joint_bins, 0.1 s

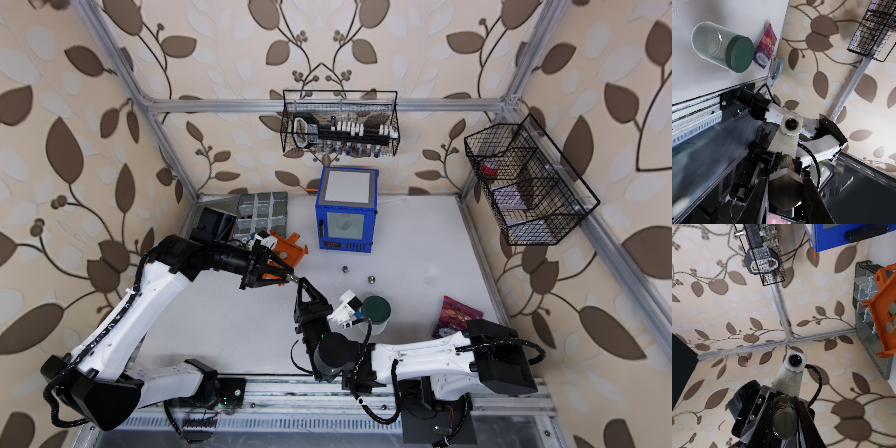R joints 88 79 44 46 68 93, 168 25 310, 94 33 8, -1 25 -97, 15. L joints -24 72 77 -60 62 -59, 189 65 321, -10 -92 -38, 31 -39 87, 24. Camera -127 -61 895, 63 2 -78, 1 -100 -2

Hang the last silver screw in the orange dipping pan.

128 128 128 128 128 128 108 128 128 128 128 128 128 0
